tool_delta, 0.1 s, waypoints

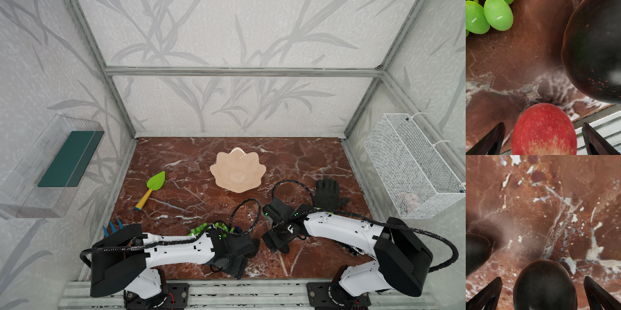R 178 859 304, -12 99 11, 85 4 53, 90. L -1 863 211, 15 99 6, 91 -12 -40, 84. Camera 893, 1 77 64, 100 -1 0

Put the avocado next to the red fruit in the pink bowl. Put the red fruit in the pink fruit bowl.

R495502502500499500458 L501501501500500500459
